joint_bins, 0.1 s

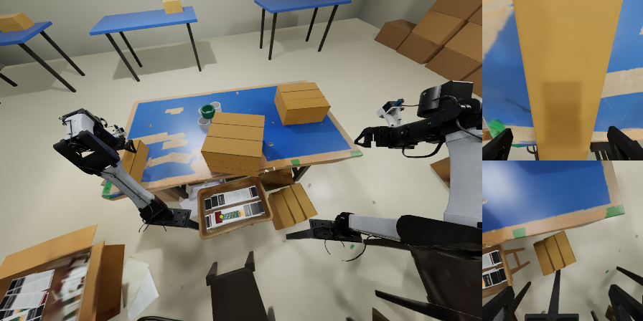R joints -12 77 98 -84 -6 -11, 274 -440 309, 47 1 -88, 1 -100 -1, 95. L joints 46 127 120 -84 0 31, 298 706 116, -1 -2 -100, 25 -97 1, 95. Camera -84 3 717, 52 7 -85, 8 -100 -3

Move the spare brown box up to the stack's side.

128 128 128 128 128 128 255 128 127 119 137 128 128 255
